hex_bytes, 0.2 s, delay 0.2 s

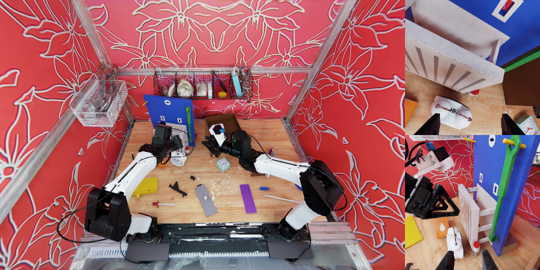R 9 607 498, -85 16 50, 50 0 86, 29. L -151 660 529, 14 67 73, 93 -34 14, 61. Camera 862, -1 75 66, 100 1 0

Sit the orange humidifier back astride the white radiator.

800800800800800800AE27D07657ED8AE6E96B84F7
